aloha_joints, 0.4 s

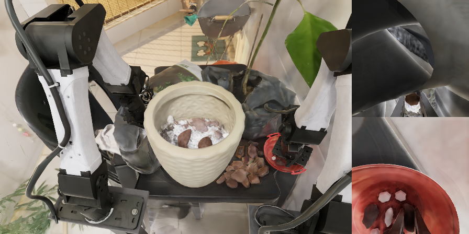R joints -4 135 38 21 17 23, 289 -295 20, 22 -30 -93, -49 -86 17, 13. L joints 0 119 50 -14 5 5, 323 220 93, 13 -8 -99, -8 -99 7, 19. Camera -112 -13 707, 61 16 -77, 16 -98 -8
[0.005, 2.084, 0.873, -0.240, 0.087, 0.079, 0.20, -0.061, 2.356, 0.655, 0.367, 0.301, 0.396, 0.14]

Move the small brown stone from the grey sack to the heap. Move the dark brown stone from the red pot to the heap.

[0.008, 1.990, 0.856, -0.316, 0.092, 0.082, 0.00, -0.062, 2.239, 0.624, 0.294, 0.297, 0.397, 0.00]
